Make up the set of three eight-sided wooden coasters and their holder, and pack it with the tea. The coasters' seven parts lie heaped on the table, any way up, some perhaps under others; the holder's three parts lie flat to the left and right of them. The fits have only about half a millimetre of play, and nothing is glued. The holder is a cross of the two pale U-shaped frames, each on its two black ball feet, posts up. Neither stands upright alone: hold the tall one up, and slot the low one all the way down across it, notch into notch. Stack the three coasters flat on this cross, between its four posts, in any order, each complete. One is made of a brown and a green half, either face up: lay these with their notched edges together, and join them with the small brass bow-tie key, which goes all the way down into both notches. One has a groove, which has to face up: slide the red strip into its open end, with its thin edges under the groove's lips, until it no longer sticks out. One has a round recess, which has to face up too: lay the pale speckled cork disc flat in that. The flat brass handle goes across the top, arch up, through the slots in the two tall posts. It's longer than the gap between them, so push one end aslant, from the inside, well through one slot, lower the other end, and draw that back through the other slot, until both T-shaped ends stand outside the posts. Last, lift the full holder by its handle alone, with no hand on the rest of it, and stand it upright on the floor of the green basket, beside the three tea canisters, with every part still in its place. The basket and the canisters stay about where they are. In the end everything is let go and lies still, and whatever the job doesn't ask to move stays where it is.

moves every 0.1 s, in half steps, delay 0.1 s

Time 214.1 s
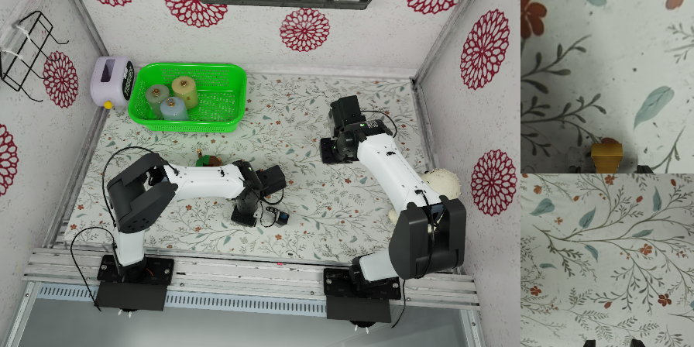C562 R547693367495593536599501511021 L489728335502600500470501405036

hold
hold
hold
hold
L500498502500500500464
L500498502500498500464
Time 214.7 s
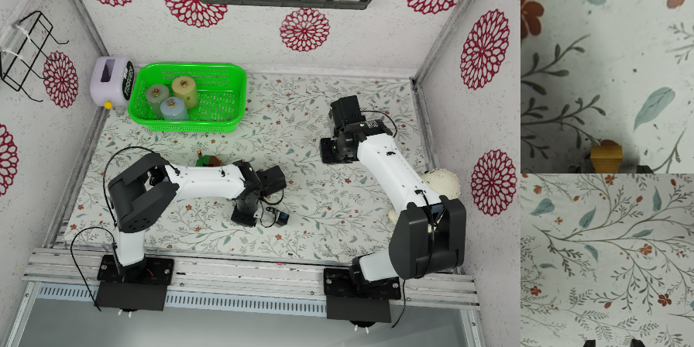C562 R547693367495593536599501511021 L489729335502600500470501405015

L500498502500500500486
L500498502500500500488
L500498502500500500488
L500498500500500500488
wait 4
L492468499498498504490
L484438497497498508490
L483398507500496502490
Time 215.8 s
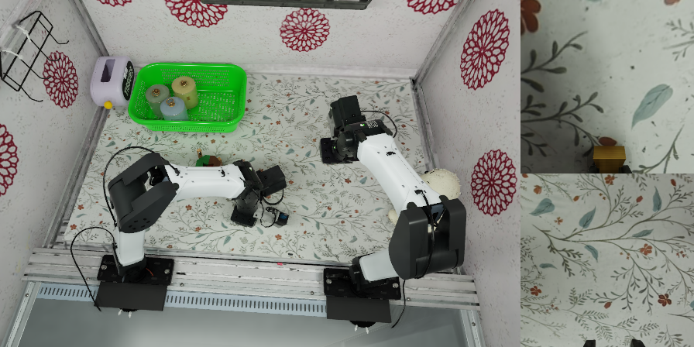C562 R547693367495593536599501511021 L488727335499600499470499405013

L483368517504494496490
L471362536507492489490
L464368551509492485490
L448408560507492489490
L441442563507494491490
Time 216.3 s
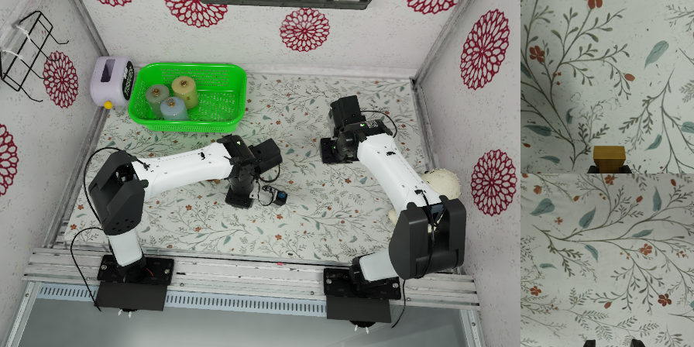C562 R547693367495593536599501511021 L484705343506600503476504403013

L448464552506496494490
L450474554507498491490
L448480556507498491490
L443484562507496489490
L447484570509496487490
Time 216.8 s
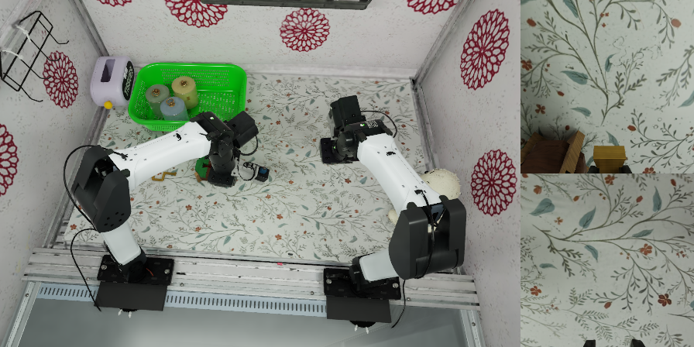C562 R547693367495593536599501511021 L472703356507600505482506402013

L455484572513496483490
L465482567513498481490
L465490567515496481490
L465494565514494479490
L467500563516494479490
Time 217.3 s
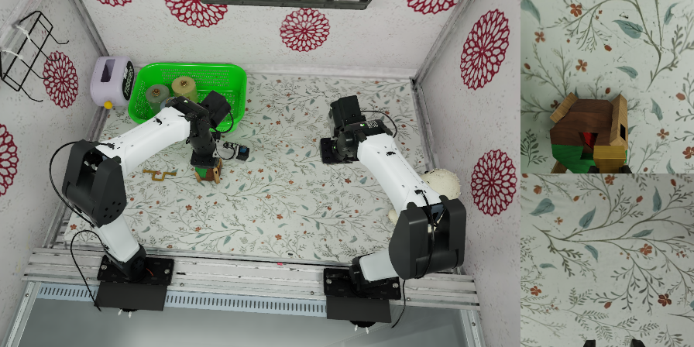C562 R547693367495593536599501511021 L461704370511599510490511401013

L480496548515496481490
L496502528515498481490
L507508512515500481490
L508506503513502483490
L509502507513500483490
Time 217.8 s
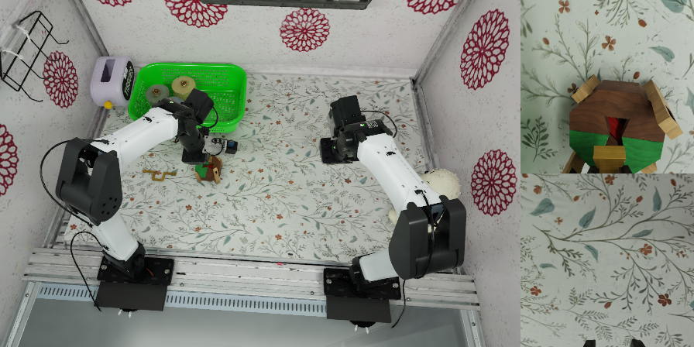C562 R547693367495593536599501511021 L456710373515598512494513401013

L513498513515500485490
L513492513513500485490
L513492511511500487490
L513492511509500489490
L511494509509500489490
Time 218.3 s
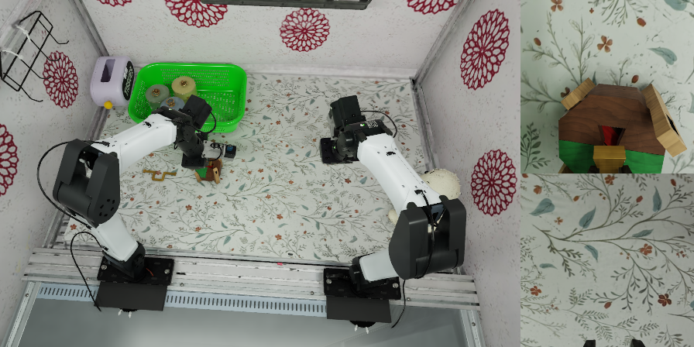C562 R547693367495593536599501511021 L456712374518597515494516401013

L508498505507500491490
L508502503505500492490
L508502503505500492490
L508498505505500492490
L508494505505500492490
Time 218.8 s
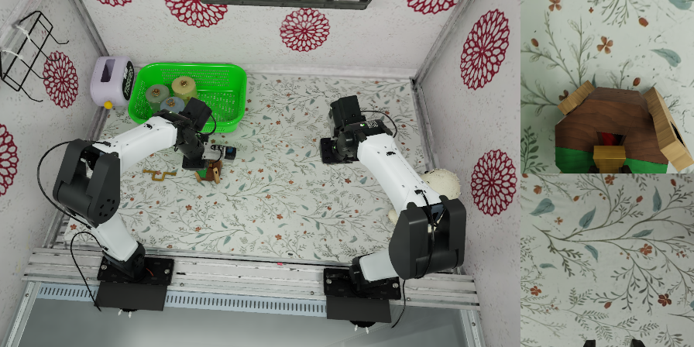C562 R547693367495593536599501511021 L456714374518597516494517402013

L508492505505500492490
L508492503503500492490
L508492503503500492490
L506492504503500492490
L506492504504500494490
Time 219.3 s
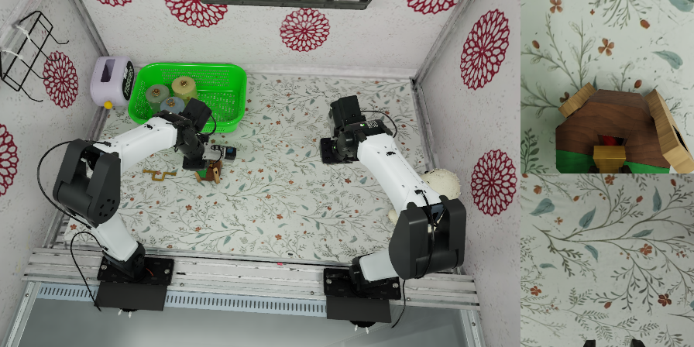C562 R547693367495593536599501511021 L457715374519597516494517402013

L504490502504500496490
L504488502
L502490502
L502496500
hold
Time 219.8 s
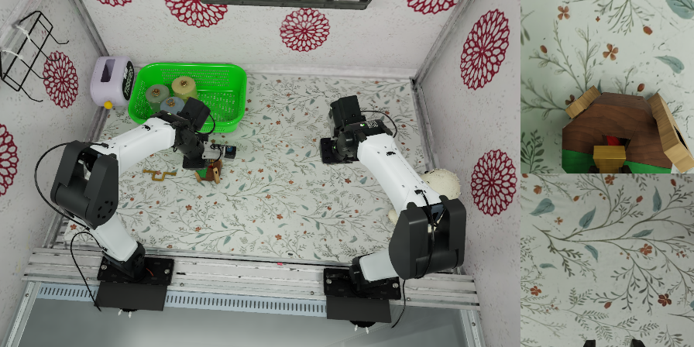C562 R547693367495593536599501511021 L457713375522596518495519402013

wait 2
L500504500
L500506500
L500508500
L498510500
L498512500
L498512500
L498510500
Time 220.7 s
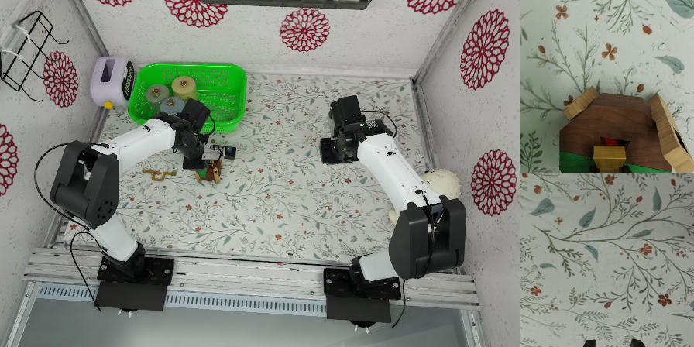C562 R547693367495593536599501511021 L457714374522596518495519402013

L500508502
L500506502
L500504502
L498504502
L498506500
L498506500
L498504500
L498504500
L498504500
L498504500
L498504500
L498504500
L498506500
L500508500
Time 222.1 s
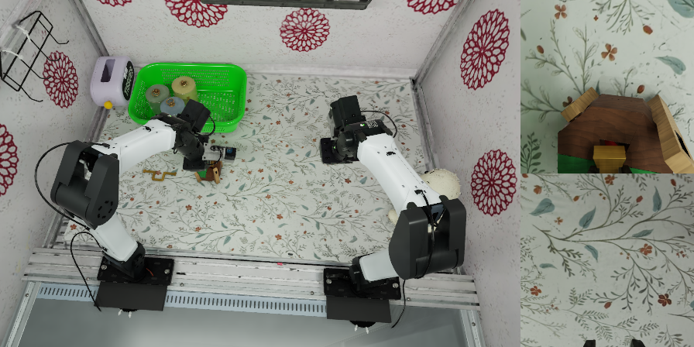C562 R547693367495593536599501511021 L457715374522596518495519402013

L496506498
L494504498
L490504495
L485504491
L485504489496500504490
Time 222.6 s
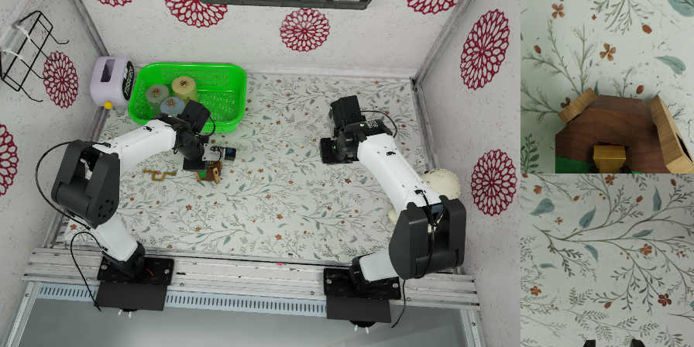C562 R547693367495593536599501511021 L457716374522596518494519402013

L485506487493502509490
L485506487491502513490
L487508489487502515490
L489508491485500519490
L489508491485502519490
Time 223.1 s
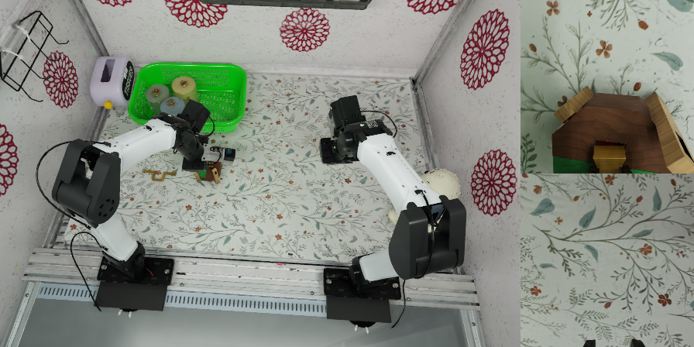C562 R547693367495593536599501511021 L456716374520597514493516402013

L491506491486502521490
L489506493488500521490
L492506495488502521490
L494508496490500521490
L492506497493500517490
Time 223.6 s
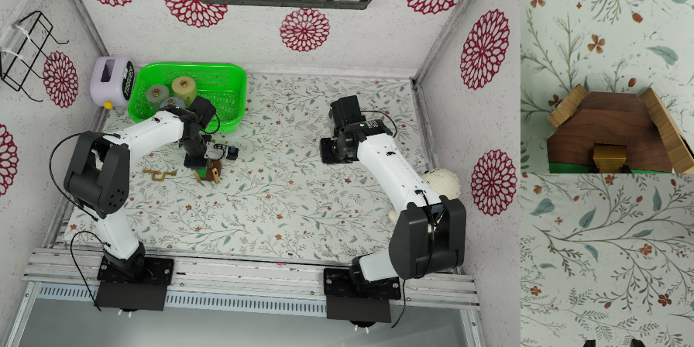C562 R547693367495593536599501511021 L456716374513599506491508401013

L492506497495500514490
L492506497499500510490
L492506497499500510490
L494506496499500508490
L494506496499500508490
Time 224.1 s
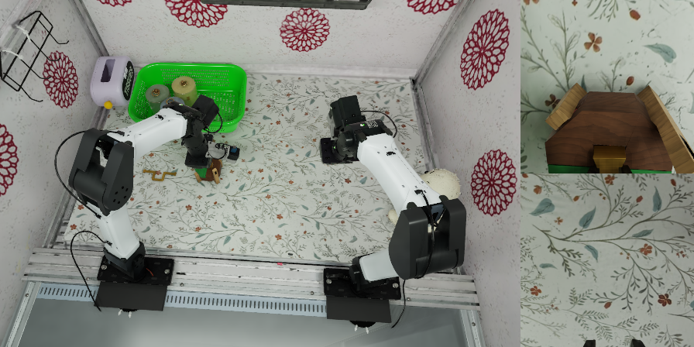C562 R547693367495593536599501511021 L456716374510599505490506401013

L494506496499498508490
L494506496498498506490
L494504496
L494504496
L496504496
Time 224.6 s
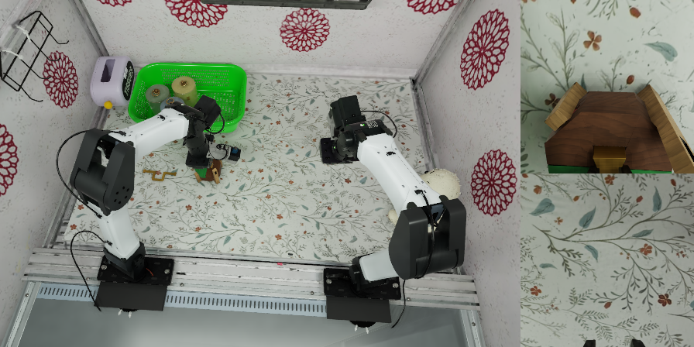C562 R547693367495593536599501511021 L456716374508599506490507401013

L496504496
L496504496
L496504496
L498504496
L498502498498500500516
L500500500500500500516
L500500500500500500514
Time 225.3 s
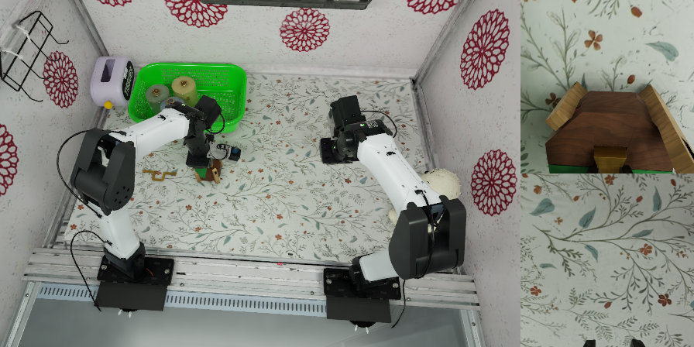C562 R547693367495593536599501511021 L456716375507599508490509401027

L499502490
L499502488
L499502488
L499502488
L499502490
L499502490
L499502490
L497502490
L497502490
L499502490
L499502490
L499502490
L495484484487500509500
L490466477477500518500
L493440488483500513500
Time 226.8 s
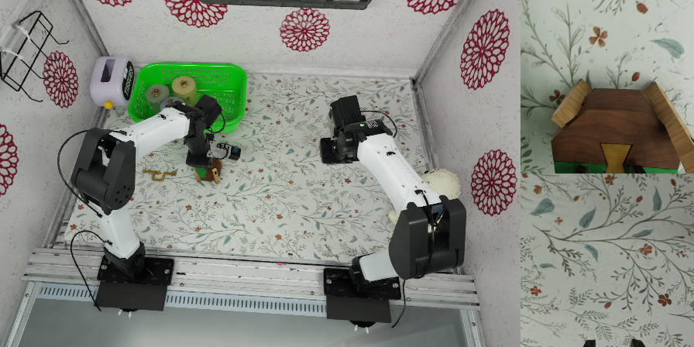C562 R547693367495593536599501511021 L454716372502600500490500400028

L503410516502500504500
L510418523512500497500
L512438527516500493500
L512456525516500493500
L514462529517500491500
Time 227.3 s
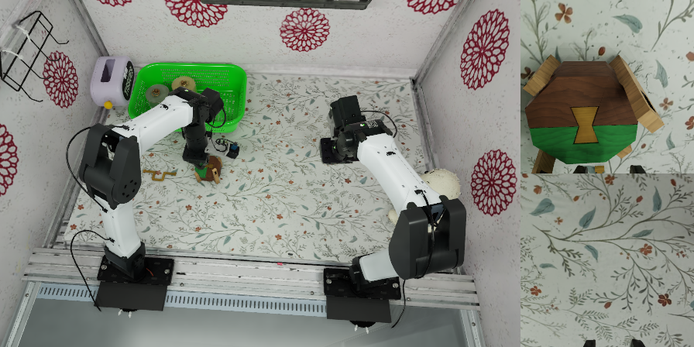C562 R547693367495593536599501511021 L452710370496600491491491401028

L519462535521500490500
L521462539523500488500
L519466537521500490500
L514470529517500491500
L509480519512500493500
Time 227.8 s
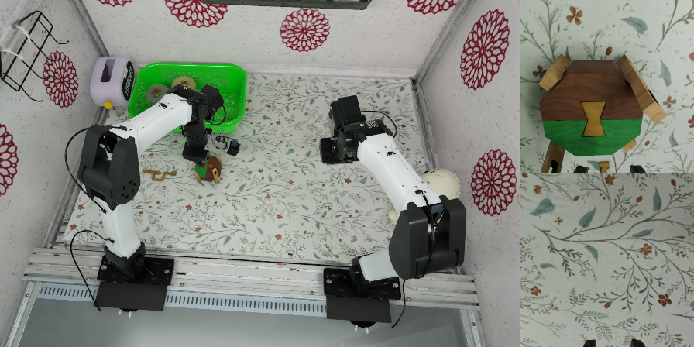C562 R547693367495593536599501511021 L454706373499600498491497400028

L505492510506500498500
L502500504
hold
hold
hold
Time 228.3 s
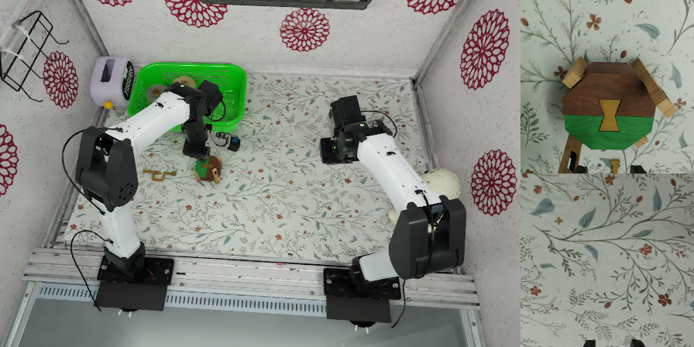C562 R547693367495593536599501511021 L455705374501600501491501400028

hold
L472512496500504500500
L443522492502506498500
L437524489502508498500
L423522490502508498500
L425520494504508498500
L423526488502510500500
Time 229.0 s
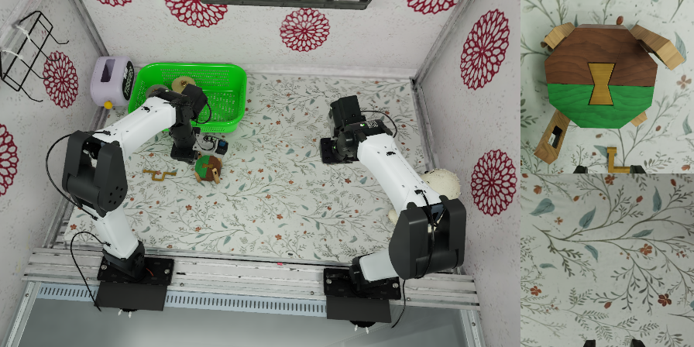C562 R547693367495593536599501511021 L443708373502600502491502400028

L419526486500510500500
L421526486500510500500
L425526486500510500500
L447520488500510500500
L457518487498510500500
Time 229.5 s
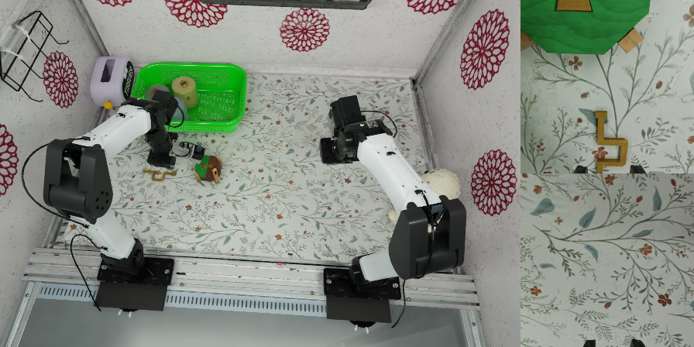C562 R547693367495593536599501511021 L428712371502600502491502400028

L463518487498508500500
L461518483496506500500
L462516481
L471514482
L475514482496504500500
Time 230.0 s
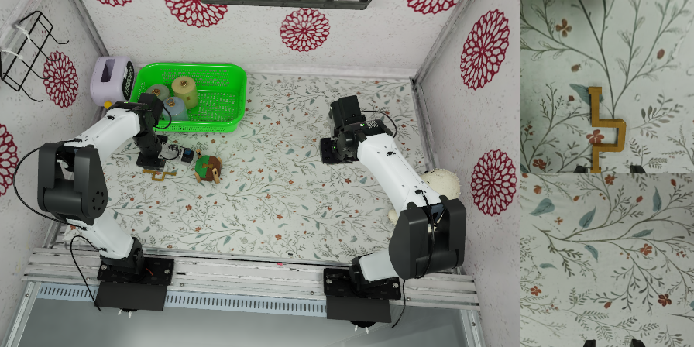C562 R547693367495593536599501511021 L421713371502600503490503401028

L477514484
L479514484
L479514484
L481512481
L487510483
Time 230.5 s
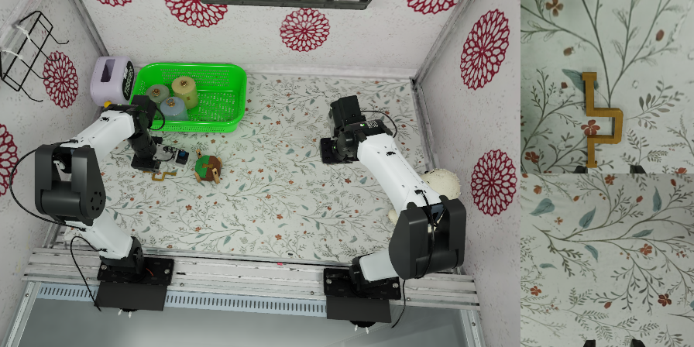C562 R547693367495593536599501511022 L418714370502600502490503401028

L491508485
L495508484
L495510484
L495510484
L495510484
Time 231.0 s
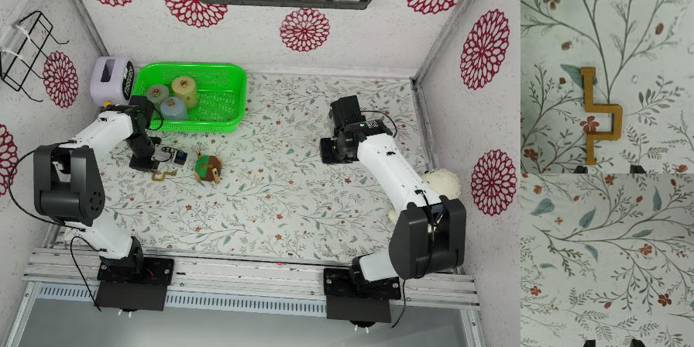C562 R547693367495593536599501511022 L417715370501600502489503401028

L495508486
L497504492
hold
hold
hold
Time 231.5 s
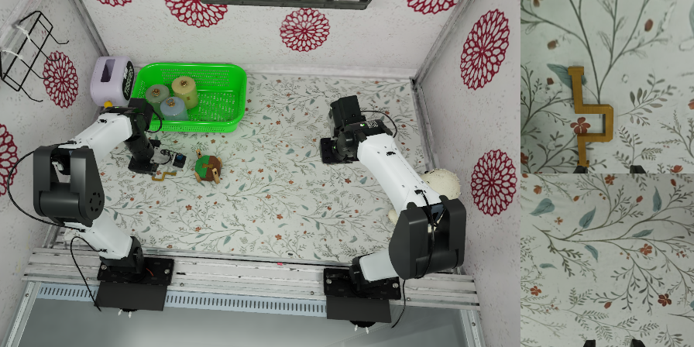C562 R547693367495593536599501511022 L417716368501600501488501401028

hold
L496522502
L492538505500498500500
L490550507
L493546511
L495544512
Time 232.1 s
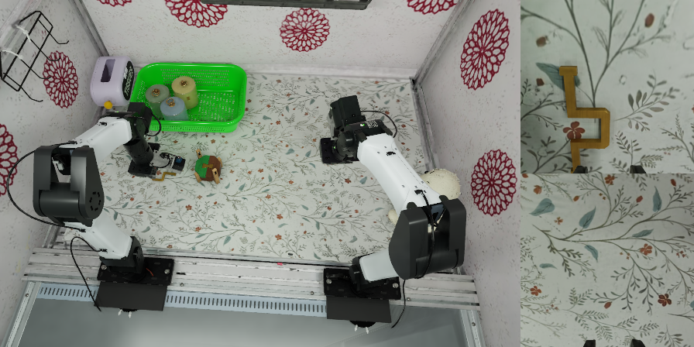C562 R547693367495593536599501511022 L415720368501600501489501401028

L499540510
L501538508
L500530506
L500528504
L500526500
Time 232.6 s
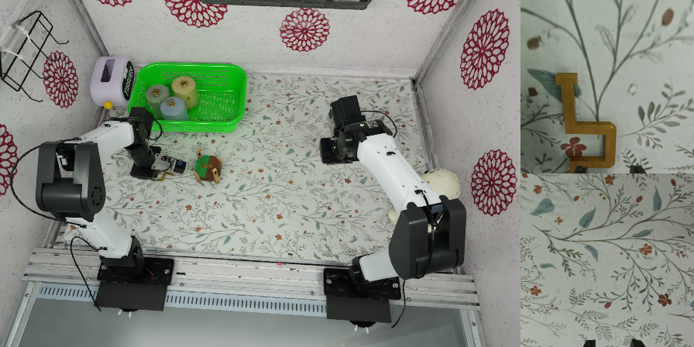C562 R547693367495593536599501511022 L415724369502600503489503401028

L500530496
L500532496
L500528498
L500522500
L500518500
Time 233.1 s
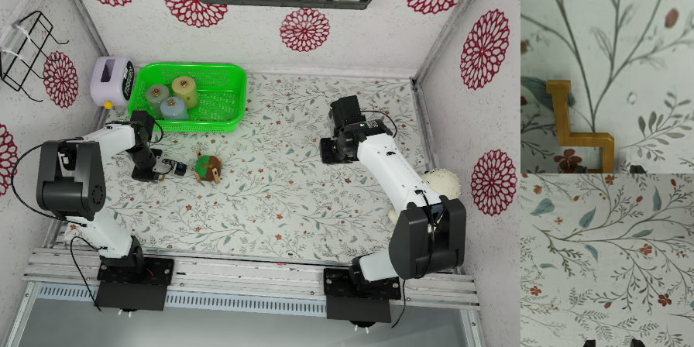C562 R547693367495593536599501511022 L415727368502600503489503401028

L500516500
L500516498494500500500
L500512498
L500506500
hold
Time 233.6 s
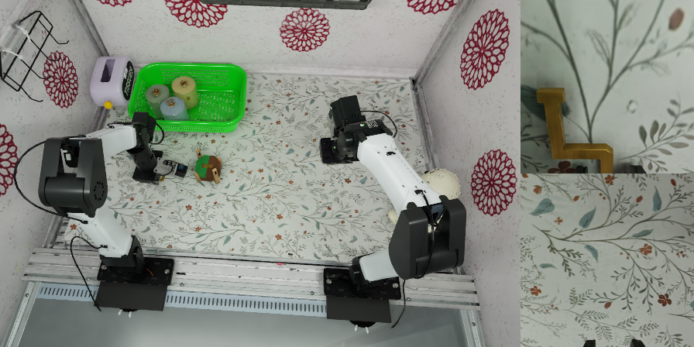C562 R547693367495593536599501511022 L415729368501600500489500401028

L500498504
L500498504
hold
hold
L500498504
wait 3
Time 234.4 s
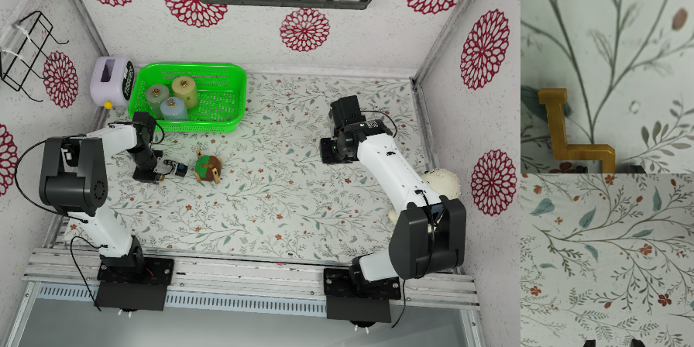C562 R547693367495593536599501511022 L415729368501600501489501401028

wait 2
L500498498500500502494
L500500498500500502494
L500500498500500500488
L500500498500500500488
L502500498500500500490
L502500498500500500492
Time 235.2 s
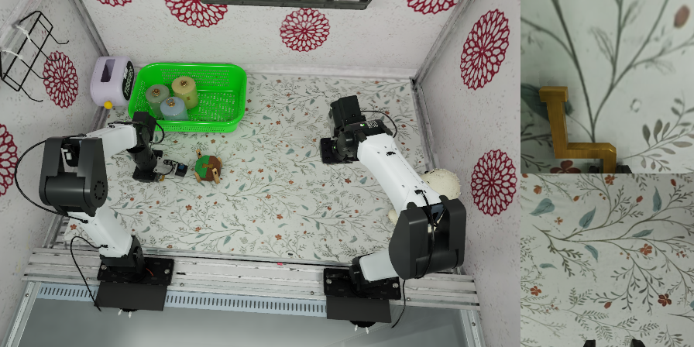C562 R547693367495593536599501511022 L415729368501600501489501401010

L502500498500500500494
L500500498500500500495
L500500498500500500495
L500500498500500500495
L500500498500500500504
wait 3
L503466488496496500500
L506434477492492501500
L520392476494482500500
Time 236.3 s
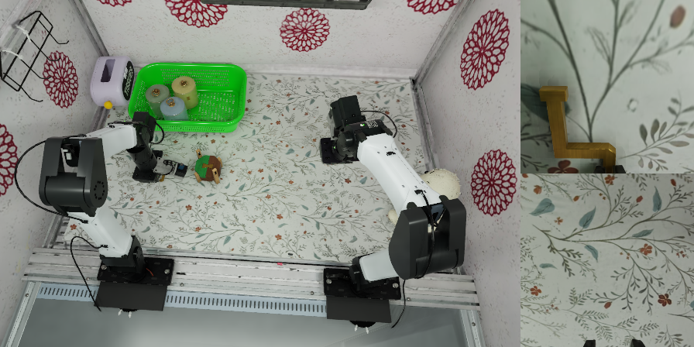C562 R547693367495593536599501511022 L415727366501600498490498401007

L535360485502470500500
L562372475504462500500
L577396460500456500500
L584440446494456498500
L580468446494454498500
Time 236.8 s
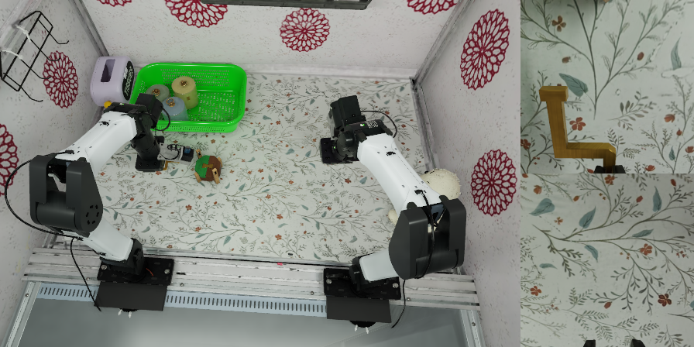C562 R547693367495593536599501511022 L427706363501600502505502400007

L577480452496456498500
L579484456500456498500
L581488456500458498500
L581490458500458496500
L558492470502464496500
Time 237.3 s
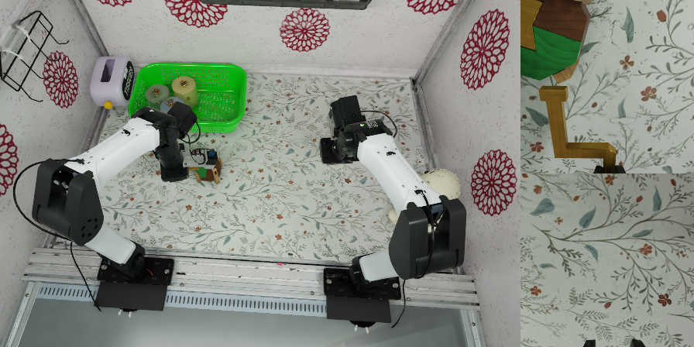C562 R547693367495593536599501511022 L443705354499600501524501403007

L560492471502464496500
L568492471502464496500
L582492466502464496500
L568492477502470496500
L571496483502466494500
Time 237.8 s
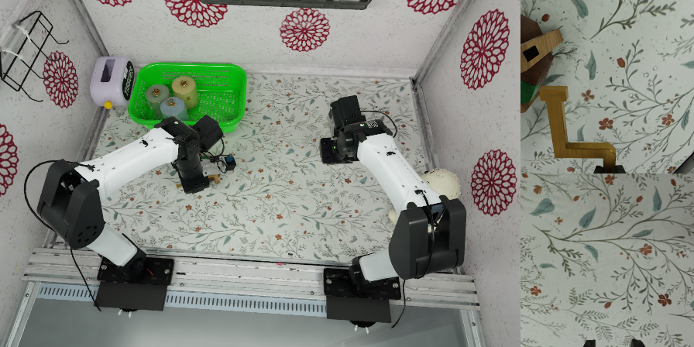C562 R547693367495593536599501511022 L456704346499600501538502407007

L575502484502464494500
L589506481503464492500
L573504488505472492500
L568520493505470490500
L566536495505468490500
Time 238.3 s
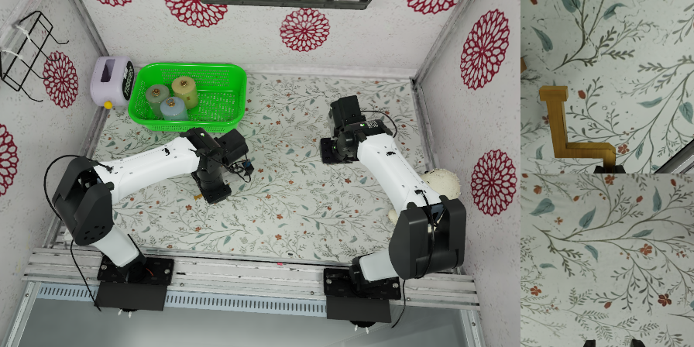C562 R547693367495593536599501511022 L467706340500600502551502414007

L570548495503468492500
L557566488502472496500
L541572489500474498500
L527568492500476498500
L526558498500480496500
